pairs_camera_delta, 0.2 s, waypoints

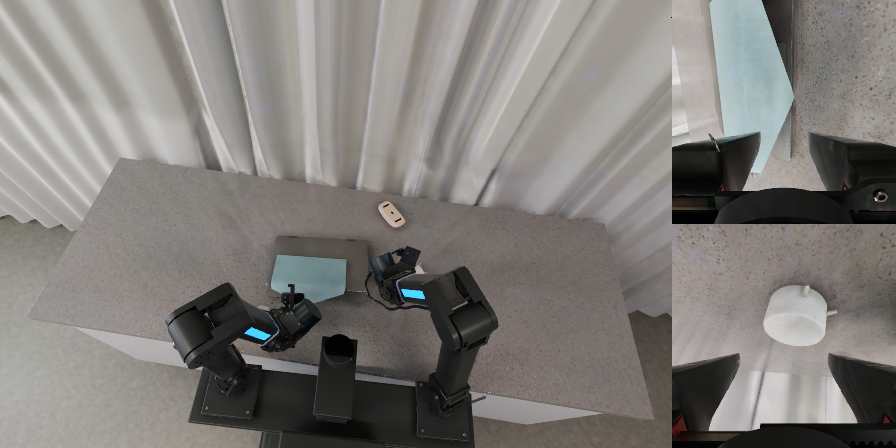R 213 160 1105, 42 -2 91, -86 -32 39, 83. L -115 231 1071, -1 -15 99, -5 99 15, 45. Camera 1128, 2 -52 -86

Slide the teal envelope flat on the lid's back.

R: position x=+8 y=-1 z=+0 rotation rx=+1.9 ry=+1.7 rz=+3.6 grip=+1 | L: position x=-1 y=+13 z=+11 rotation rx=-2.0 ry=+6.3 rz=+1.2 grip=+1
